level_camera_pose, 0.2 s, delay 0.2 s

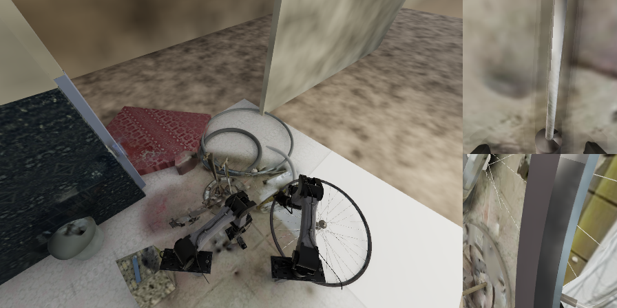R 301 1164 555, -38 73 56, 66 64 -39, 19. L 20 1261 351, -6 99 12, -87 1 -49, 68. Camera 1276, 0 78 63, 100 0 0
R575791389462573556566564461019 L505815338494599512413501451068

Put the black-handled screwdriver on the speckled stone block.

R574792387460575553563565457000 L505815338494599512413501451007
